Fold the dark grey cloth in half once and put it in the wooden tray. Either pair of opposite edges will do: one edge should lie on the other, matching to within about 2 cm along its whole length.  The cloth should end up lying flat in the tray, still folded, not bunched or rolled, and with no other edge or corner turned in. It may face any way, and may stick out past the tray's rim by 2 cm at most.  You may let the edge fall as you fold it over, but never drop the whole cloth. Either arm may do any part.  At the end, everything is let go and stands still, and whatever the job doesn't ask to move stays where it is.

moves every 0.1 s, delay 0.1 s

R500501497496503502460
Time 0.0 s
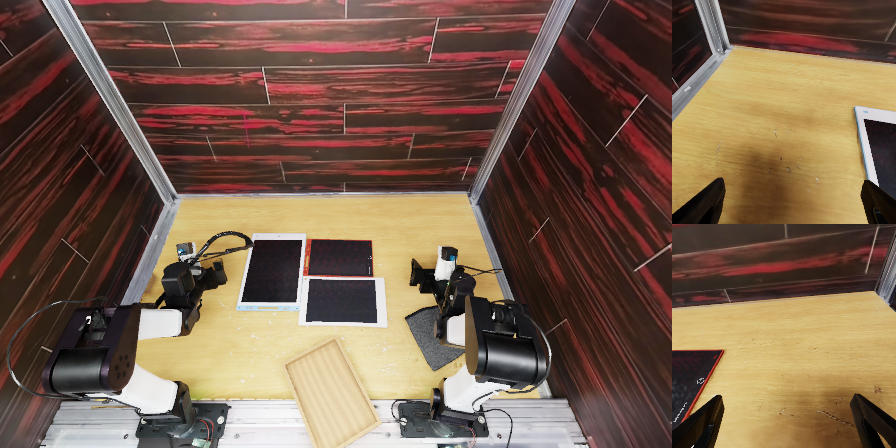C551 R564693374491527596599512506095 L399697376489542590598493516096

R499501494492507504460
R498501488484513509460
R497503483479518512476
R500509479472523515485
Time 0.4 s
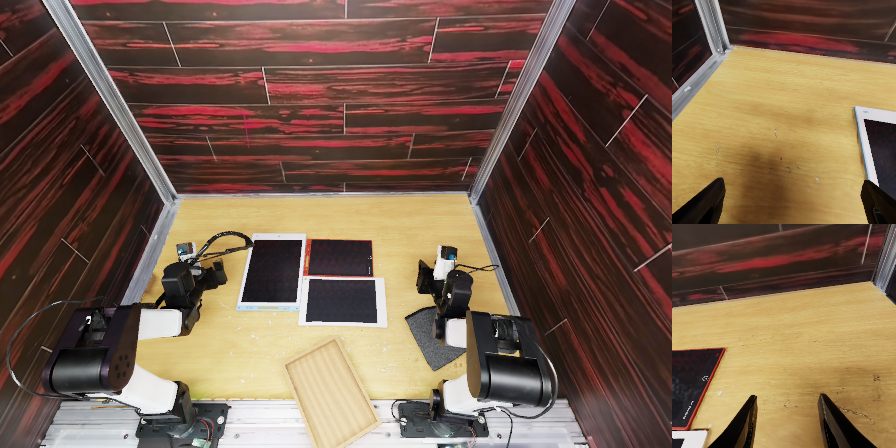C551 R562691372496534594598517498035 L399697376489542590598493516096

R503519475466527516500
R505527470462529517500
R506529465460530517500
R506529461460530517500
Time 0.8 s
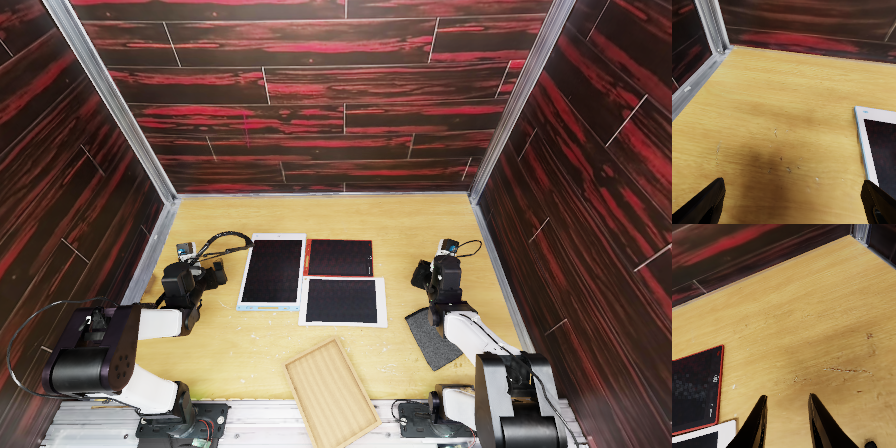C551 R560692368508560580591528470032 L399697376489542590598493516096

R504526459461530516500
R502526458462530516500
R500527456461529516500
R500525456462529516500
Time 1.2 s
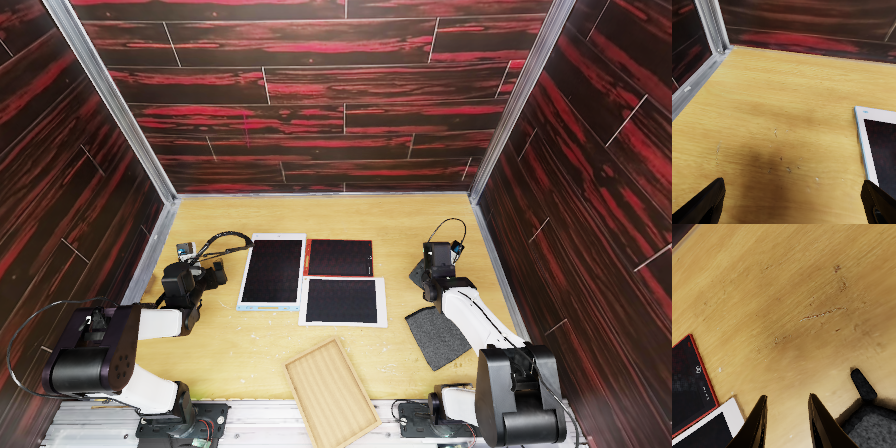C551 R561696361513584552574527438032 L399697376489542590598493516096

R498522457463528516500
R496520457464527516500
R495517458465527516500
R495513462470523513500
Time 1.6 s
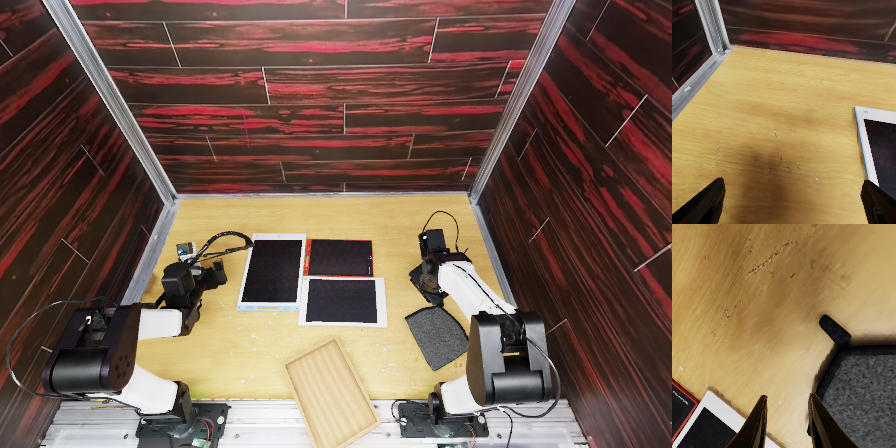C551 R560702354508598520552513415032 L399697376489542590598493516096

R495509467475519511500
R495504474483512508500
R497501480488507505500
R498499486492504502500
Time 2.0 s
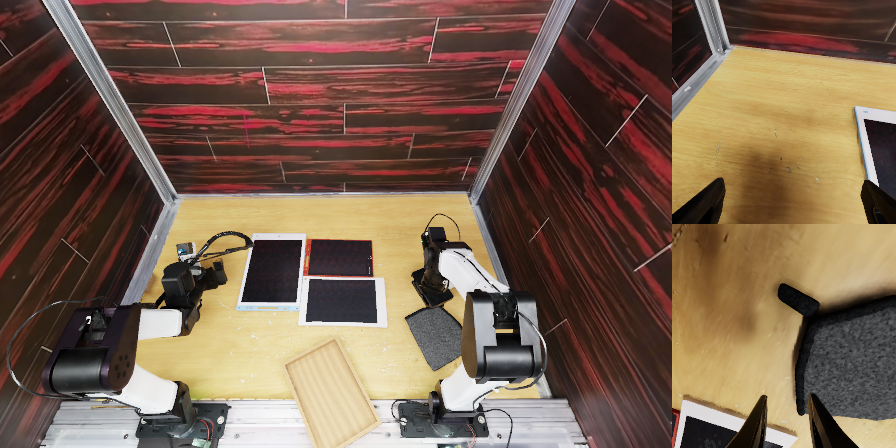C551 R559705349501600503539503408032 L399697376489542590598493516096

R498499490494502501500
R499499491495502501500
R500499492495501501500
R500499493496501500500
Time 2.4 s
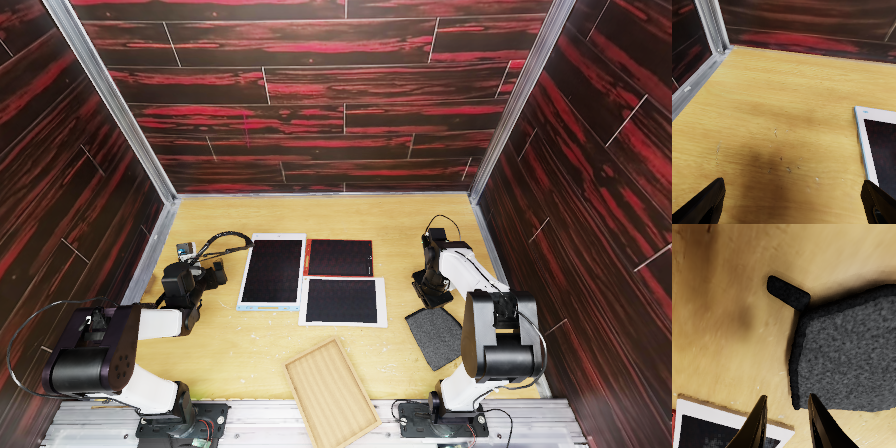C551 R559705347500600501537501407032 L399697376489542590598493516096

R500500495497501500500
R500500497
hold
hold
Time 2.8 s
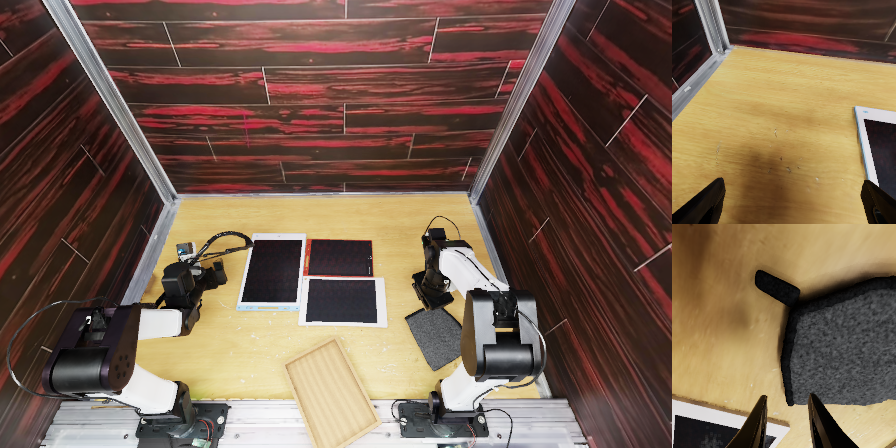C551 R559705346500600498536498407032 L399697376489542590598493516096

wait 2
R504508499
R509516498
R508524498
R505529497
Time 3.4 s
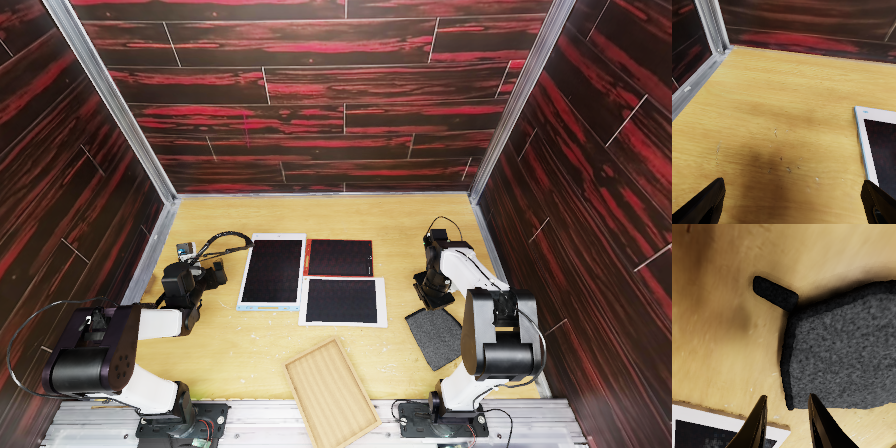C551 R561707346500600497534498406032 L399697376489542590598493516096

R501525499
R500519501
R500513502
R500512501
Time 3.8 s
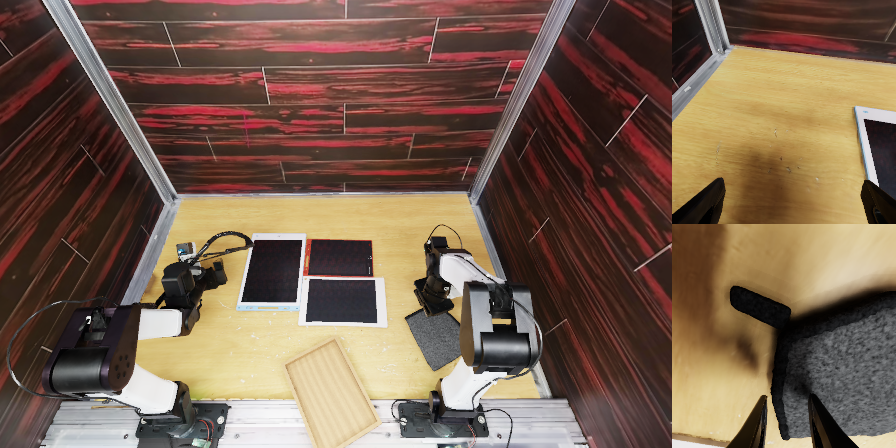C551 R561713345500600497534497406032 L399697376489542590598493516096

R500511499
R500511498
R500509498500499500468
R500507497500499500468
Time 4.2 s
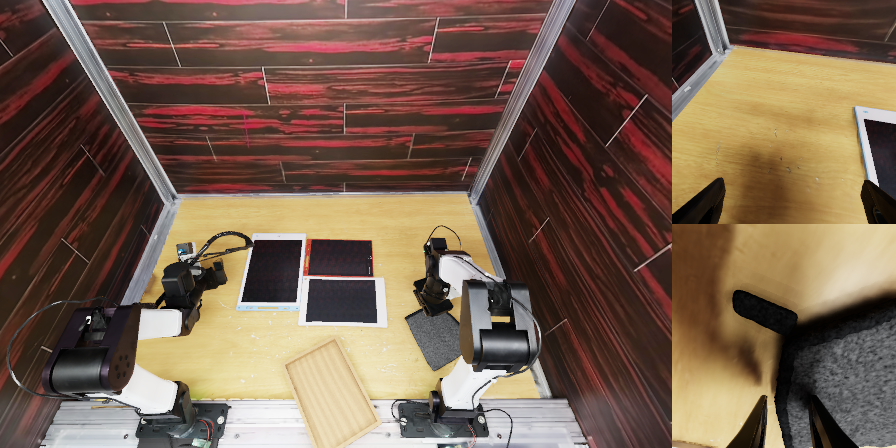C551 R561714346500600498534498406023 L399697376489542590598493516096

R500507497500499500488
R500506496500499500492
R500506496500499500492
R500505496499499500492
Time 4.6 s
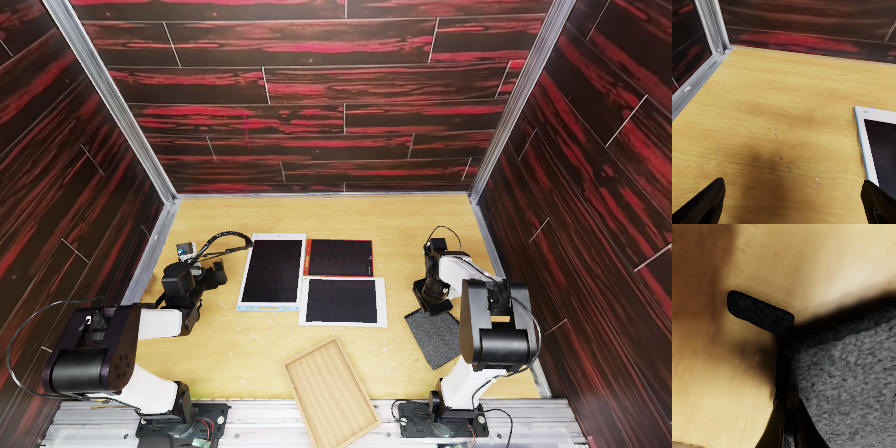C551 R561715346500600499534499406009 L399697376489542590598493516096

R500504496
R500504496
R500504496
R500504496
R500504496
R500504496
R500504496
R500504496
R501498496
R501493496500500500492
R503484490
R505474484
R507462478
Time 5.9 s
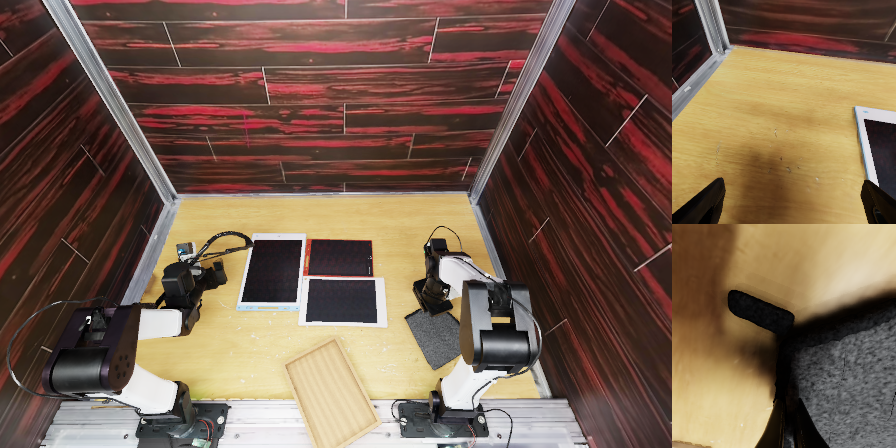C551 R562713345500600499534499406009 L399697376489542590598493516096

R508454474
R506444476
R504435481
R497429485499494500492
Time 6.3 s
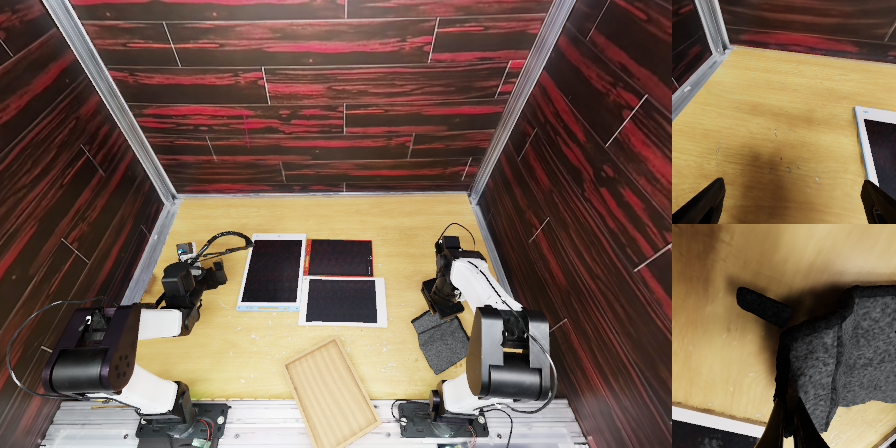C551 R564701340500600500533500406009 L399697376489542590598493516096

R491428483498491500492
R478437473496482500492
R467445466496475499492
R456457457495467499492
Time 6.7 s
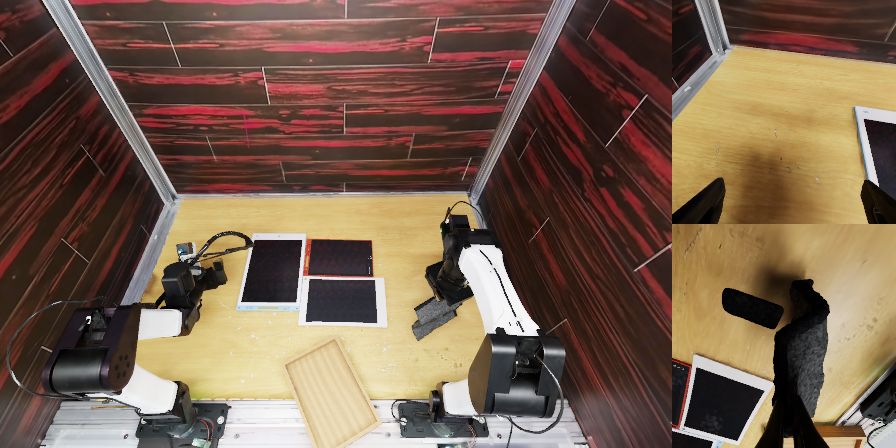C551 R558679338500600501547501411009 L399697376489542590598493516096

R452463455496464499492
R449471454498462499492
R448476456499462499492
R447481457500462499492
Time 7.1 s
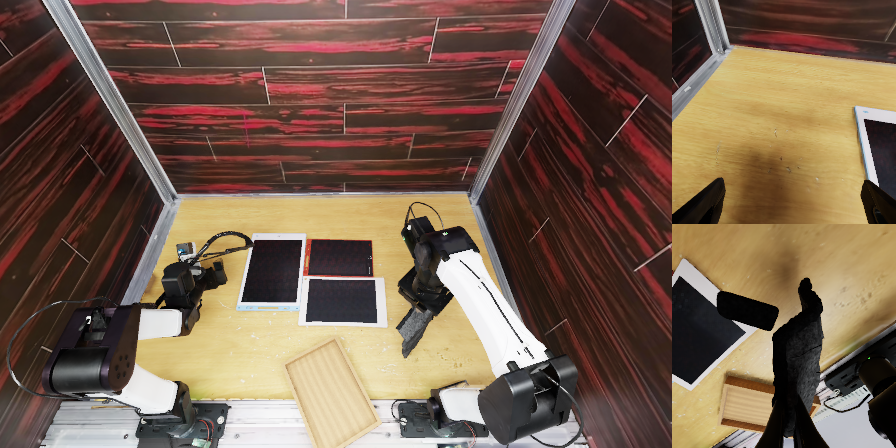C551 R539672325500600498579498439009 L399697376489542590598493516096

R447483459501464500492
R447485461502466500492
R446487463502468500492
R445490465501470500492
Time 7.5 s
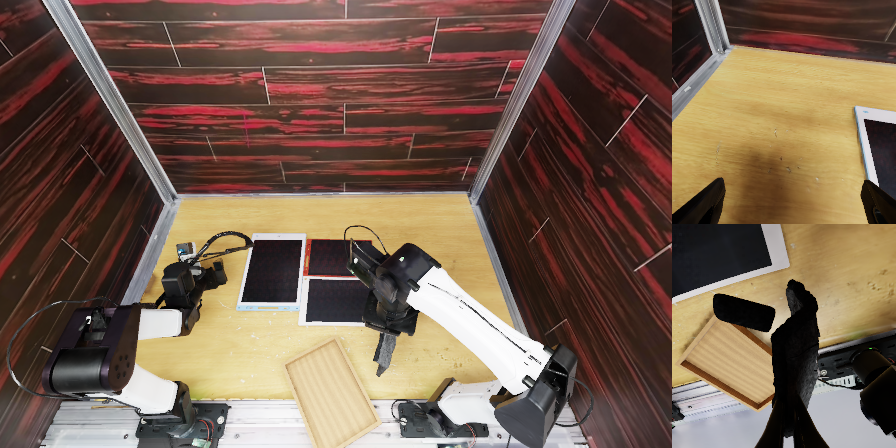C551 R522669312501600498597498475009 L399697376489542590598493516096

R444493466501472500492
R444493466502473501492
R442493466502473502492
R444495469502474503492
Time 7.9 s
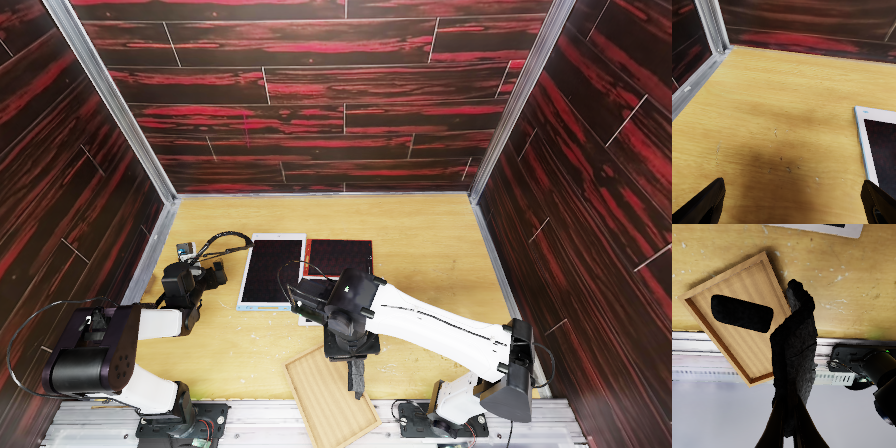C551 R503669299504600498599496511009 L399697376489542590598493516096

R447497472502474503492
R456500477502477503492
R462501480501480503492
R473499487501485503492
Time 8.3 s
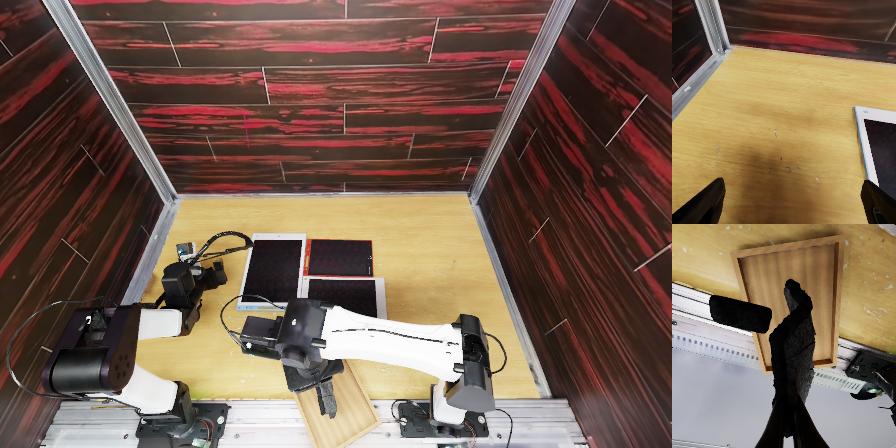C551 R486671289505600499593496537009 L399697376489542590598493516096

R480497491501489504492
R488495495501493504492
R493493497501496504492
R494493499501497503492
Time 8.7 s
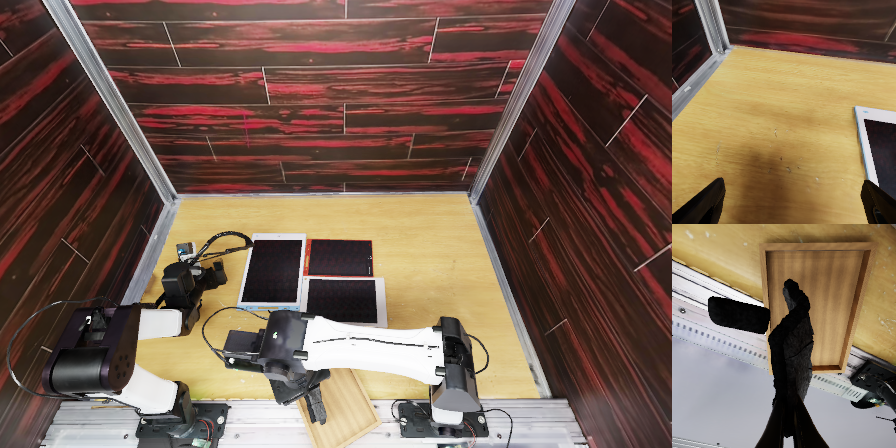C551 R481673287504600499589496546009 L399697376489542590598493516096

R495493499501498503492
R495492499501498503492
R496493499501498503492
R497494499
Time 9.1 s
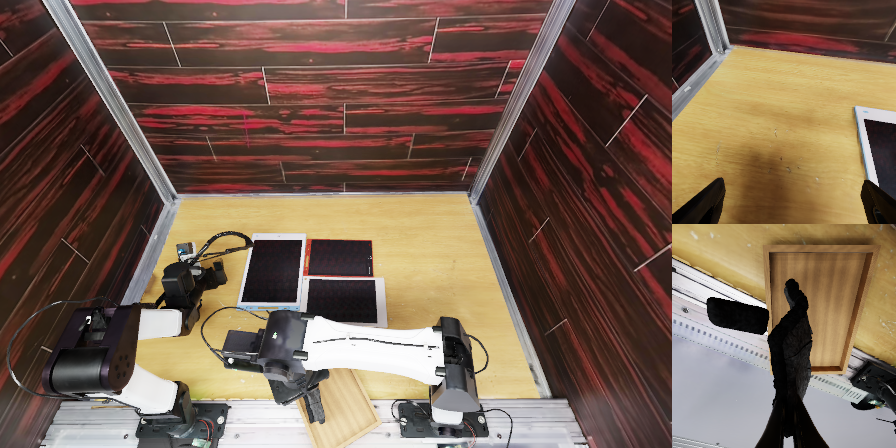C551 R480672286503600499588498547009 L399697376489542590598493516096

R499496499
R500497500
R501498501
hold
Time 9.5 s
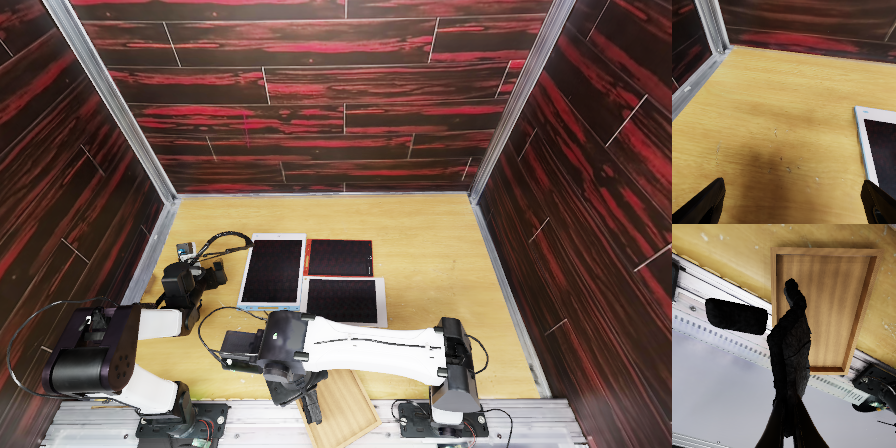C551 R480671286502600499588499548009 L399697376489542590598493516096

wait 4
R501502500
R501505500
R508509504
R515511508
